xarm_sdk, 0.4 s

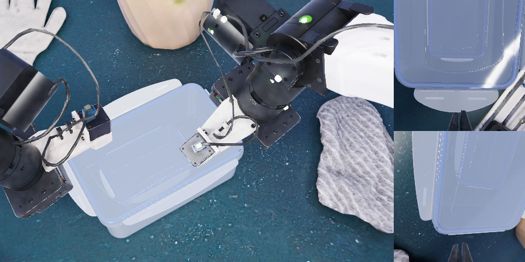R 228 -52 136, 17 24 -96, 70 65 29, 0. L 141 179 122, 18 -26 -95, -84 -54 -1, 0. Camera -129 -3 731, 50 1 -86, 2 -100 0
right.set_servo_cartesian([227.8, -51.8, 135.6, 163.3, -3.1, 134.0])
right.set_gripper_position(0)
left.set_servo_cartesian([140.7, 179.5, 121.5, -179.4, -18.7, -57.5])
left.set_gripper_position(0)

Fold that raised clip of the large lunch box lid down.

right.set_servo_cartesian([262.3, -51.0, 128.2, 164.3, -12.7, 131.4])
left.set_servo_cartesian([141.2, 178.3, 122.2, -179.5, -19.3, -57.9])
